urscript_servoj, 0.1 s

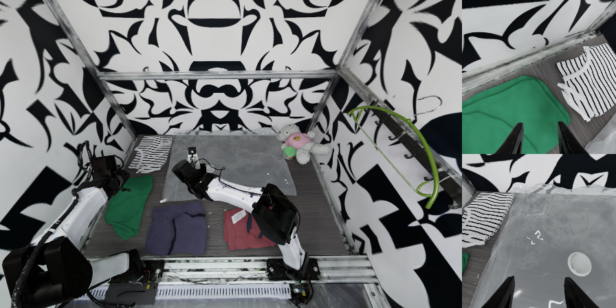R joints 58 117 91 -13 34 32, 385 110 165, 82 25 -52, 21 -97 -13, 49. L joints 14 75 51 -25 -18 -44, 330 442 148, 52 45 -73, 82 -49 29, 35. Camera -54 -57 801, 63 -1 -78, -1 -100 0
servoj([1.0047, 2.0413, 1.5947, -0.2188, 0.5910, 0.5504]) # right
rq_move(112) # right
servoj([0.2439, 1.3021, 0.8930, -0.4407, -0.3123, -0.7752]) # left
rq_move(154) # left

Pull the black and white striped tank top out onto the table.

halt
